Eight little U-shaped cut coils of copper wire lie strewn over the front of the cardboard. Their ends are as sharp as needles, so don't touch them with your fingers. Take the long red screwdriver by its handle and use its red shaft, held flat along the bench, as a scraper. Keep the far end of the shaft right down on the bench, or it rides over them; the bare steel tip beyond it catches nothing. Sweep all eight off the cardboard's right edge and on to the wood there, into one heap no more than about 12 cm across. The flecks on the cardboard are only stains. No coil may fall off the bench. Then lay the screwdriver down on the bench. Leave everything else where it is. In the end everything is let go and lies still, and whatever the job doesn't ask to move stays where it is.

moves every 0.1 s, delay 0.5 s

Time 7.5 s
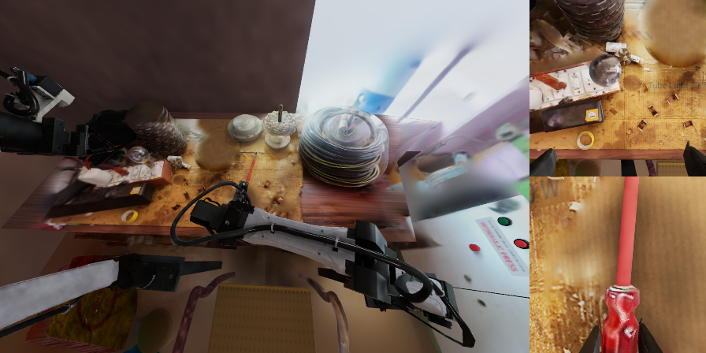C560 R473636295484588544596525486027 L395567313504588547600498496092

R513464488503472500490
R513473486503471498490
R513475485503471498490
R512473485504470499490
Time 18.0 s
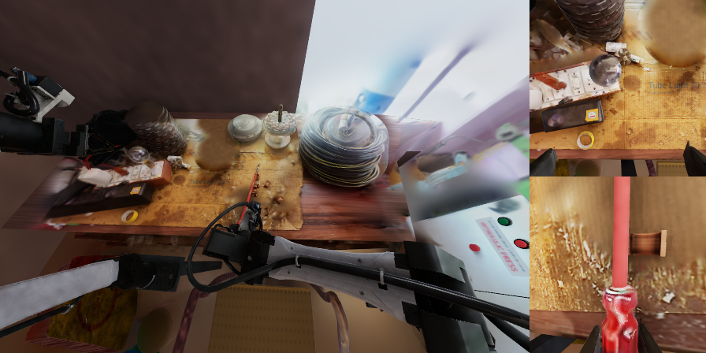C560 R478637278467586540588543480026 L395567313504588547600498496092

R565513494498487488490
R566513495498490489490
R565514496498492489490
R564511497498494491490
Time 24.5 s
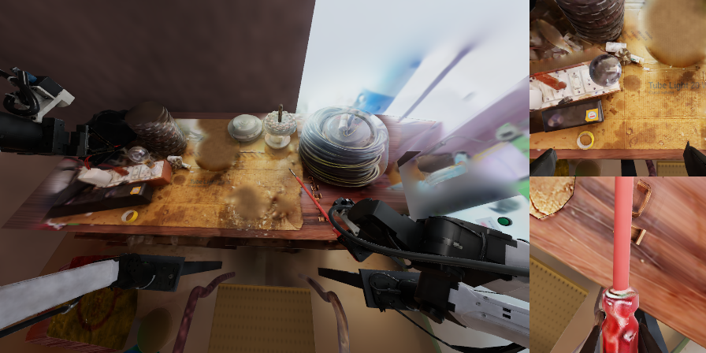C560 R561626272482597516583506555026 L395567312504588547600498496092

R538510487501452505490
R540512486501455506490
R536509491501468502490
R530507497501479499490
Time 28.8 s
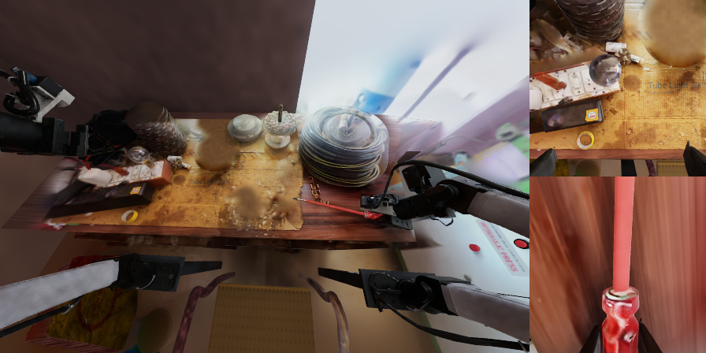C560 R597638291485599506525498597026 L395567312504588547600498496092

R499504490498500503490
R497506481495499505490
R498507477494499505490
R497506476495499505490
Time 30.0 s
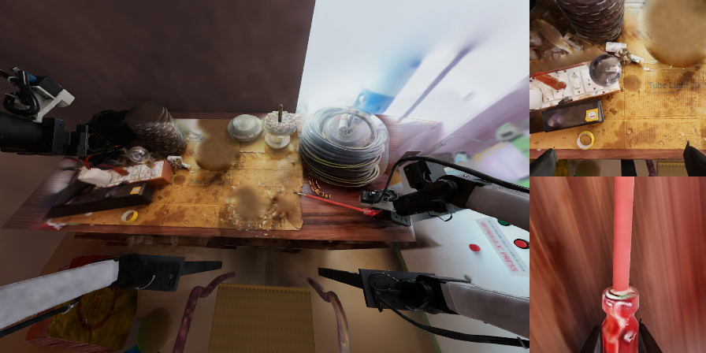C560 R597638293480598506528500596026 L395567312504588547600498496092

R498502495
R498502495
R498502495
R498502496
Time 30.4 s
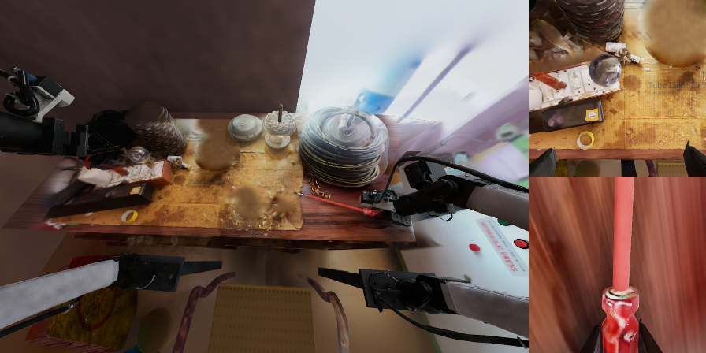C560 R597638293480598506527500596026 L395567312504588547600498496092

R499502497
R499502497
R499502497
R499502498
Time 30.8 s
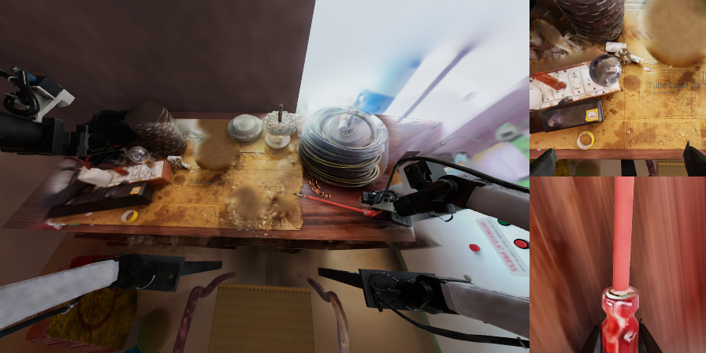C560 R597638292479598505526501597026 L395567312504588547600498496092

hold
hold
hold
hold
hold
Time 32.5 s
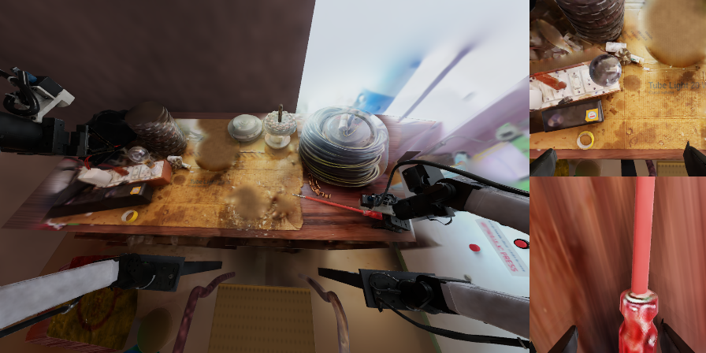C560 R596639290477597503527504596060 L395567312504588547600498496092

R514454503506499498500
R521451498505500498500
R527449494505501498500
R533449491505502498500
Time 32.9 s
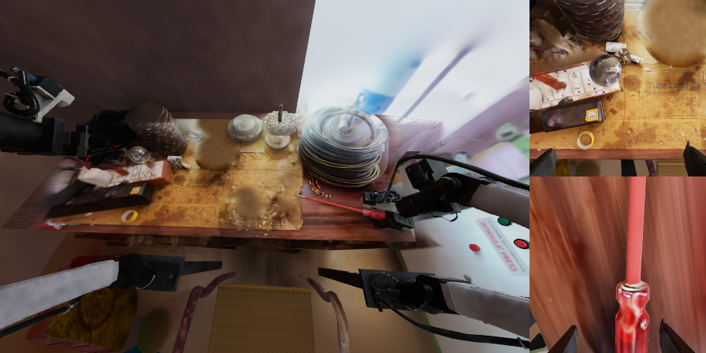C560 R597635289477597500527506596060 L395567312504588547600498496092

R535450490506501498500
R528462492505500498500
R520473495505498498500
R510486497504497498500
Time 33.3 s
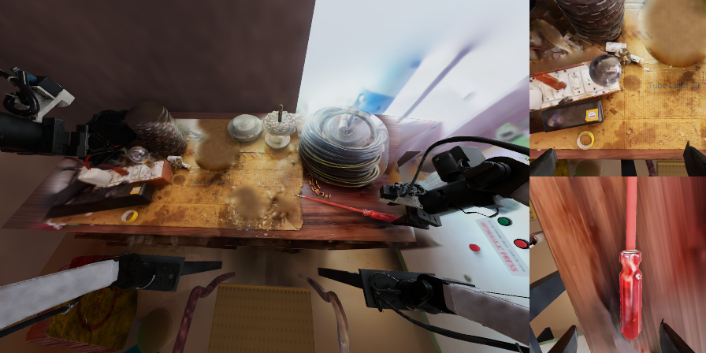C560 R601620288477597500530507595060 L395567312504588547600498496092

R505493498503497499500
R502496498502497499500
R501496499
R501497499
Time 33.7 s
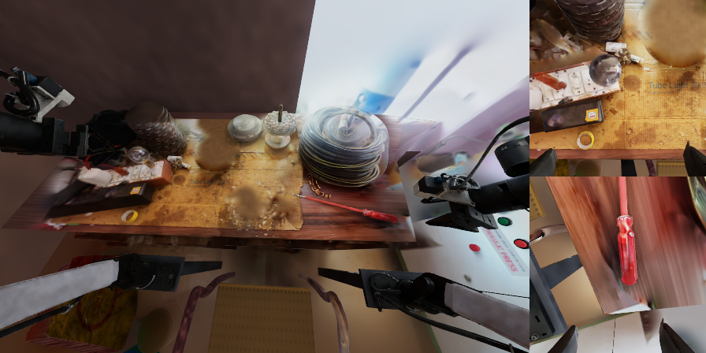C560 R612605285477597504536505593060 L395567312504588547600498496092

R501497499
R501497499
R500498499
hold
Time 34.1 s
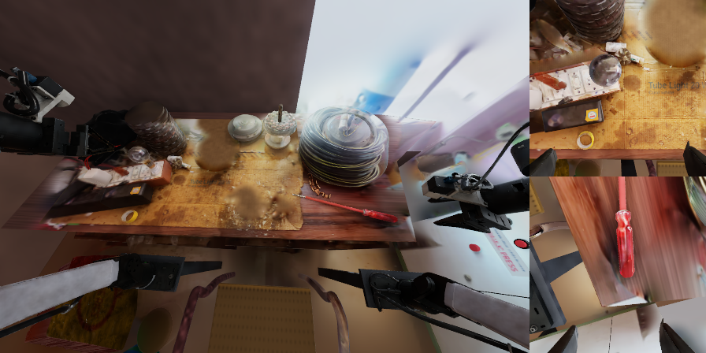C560 R613603285477597505534503594060 L395567312504588547600498496092

hold
hold
hold
hold
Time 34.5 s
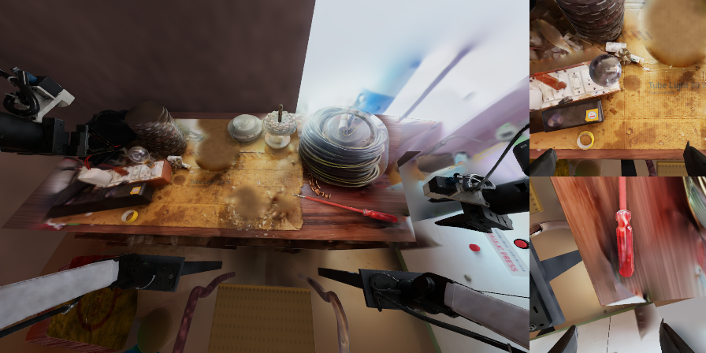C560 R614603284477597506533502594060 L395567312504588547600498496092

hold
hold
hold
hold
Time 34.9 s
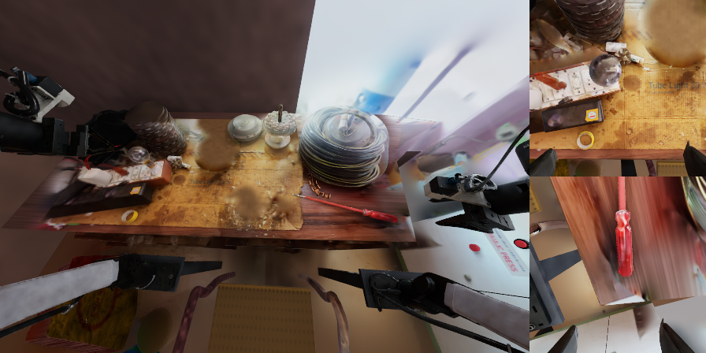C560 R614602284478597506533501594060 L395567312504588547600498496092

hold
hold
hold
hold
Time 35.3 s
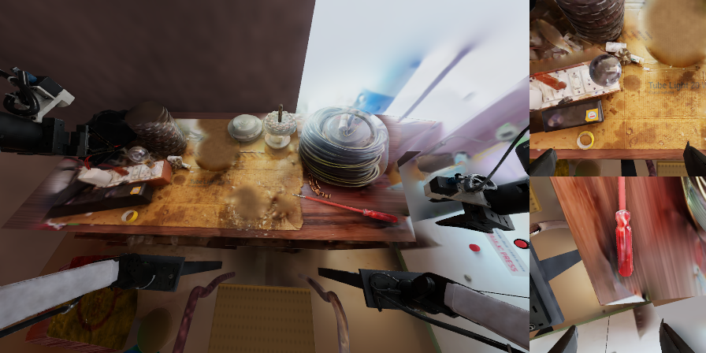C560 R614602284478597506533501594060 L395567312504588547600498496092

hold
hold
hold
hold
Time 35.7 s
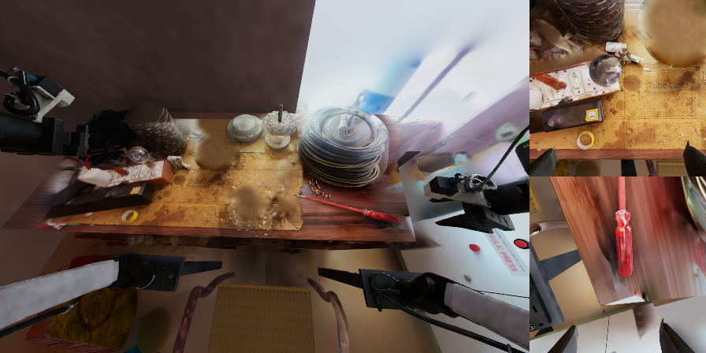C560 R614602284478597506533501594060 L395567312504588547600498496092

done
